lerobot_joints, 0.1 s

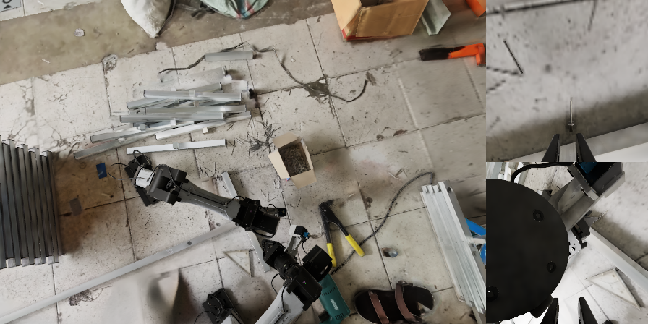R joints 11 92 83 -81 -40 -7, 255 -138 201, -12 64 -76, 27 -72 -64, 19. L joints -53 122 96 -53 -5 -26, 284 -49 46, 18 -9 -98, -45 -89 0, 17. Camera 229 -34 1169, 11 16 -98, 84 -54 0
{"right_j1.pos": 11.2, "right_j2.pos": 91.9, "right_j3.pos": 83.1, "right_j4.pos": -80.9, "right_j5.pos": -40.3, "right_j6.pos": -7.0, "right_grip.pos": 20, "left_j1.pos": -52.7, "left_j2.pos": 122.1, "left_j3.pos": 95.6, "left_j4.pos": -53.4, "left_j5.pos": -4.9, "left_j6.pos": -25.5, "left_grip.pos": 17}

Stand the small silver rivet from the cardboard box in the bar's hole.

{"right_j1.pos": 11.2, "right_j2.pos": 91.9, "right_j3.pos": 83.1, "right_j4.pos": -80.9, "right_j5.pos": -40.3, "right_j6.pos": -7.0, "right_grip.pos": 21, "left_j1.pos": -53.1, "left_j2.pos": 123.2, "left_j3.pos": 93.6, "left_j4.pos": -50.3, "left_j5.pos": -4.9, "left_j6.pos": -25.4, "left_grip.pos": 17}
